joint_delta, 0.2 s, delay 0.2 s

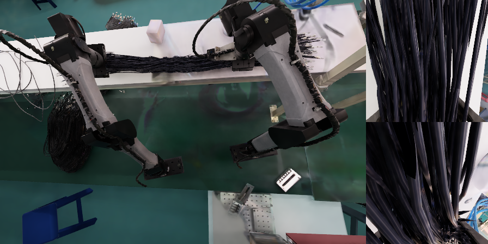R joints 16 93 112 -89 22 -62, 328 -202 467, 41 -28 -87, 86 -21 47, 71. L joints 10 115 138 -80 -5 -70, 454 327 466, 50 18 -84, 86 -20 47, 74. Camera 4 12 942, 27 8 -96, -19 -97 -14

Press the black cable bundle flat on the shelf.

R499496499500505494466 L497498501499501498466
